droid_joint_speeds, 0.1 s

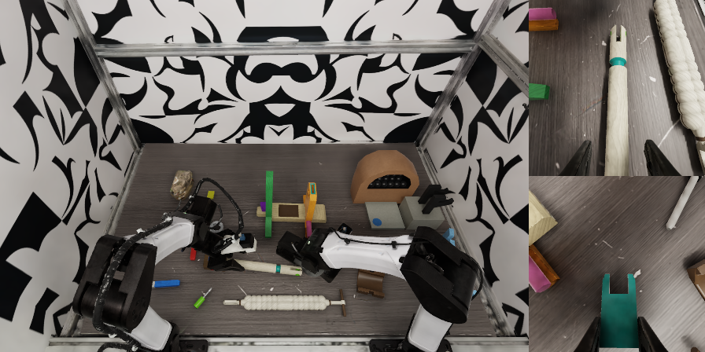R joints 55 102 61 -51 33 100, 239 -119 50, 42 -35 -84, -68 -73 -4, 31. L joints -14 90 46 -34 41 77, 233 128 60, -5 -67 -74, -100 9 -1, 47. Camera -126 59 882, 63 0 -78, 0 -100 0

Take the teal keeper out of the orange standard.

[0.08, 0.11, -0.08, 0.05, 0.10, 0.08, 0.80, 0.00, 0.00, 0.00, 0.00, 0.00, 0.00, 0.47]
